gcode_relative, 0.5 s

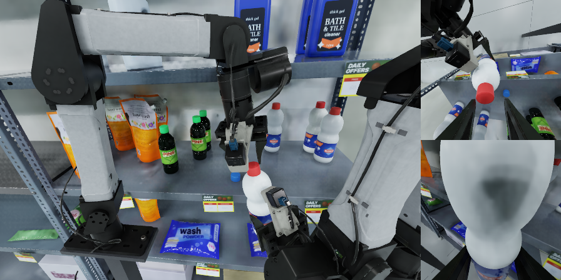R 80 -65 46, 88 43 -20, 46 -87 18, 63. L 95 -20 195, 0 -18 -98, 14 97 -18, 47. Camera -255 11 420, 89 13 -45, 12 -99 -5

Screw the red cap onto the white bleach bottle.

T1 G91 G1 X0.2 Y-0.4 Z-0.5 A0.4 B-0.2 C-0.3 S23.3
T2 G91 G1 X2.7 Y28.1 Z47.9 A-10.0 B5.2 C6.4 S47.8
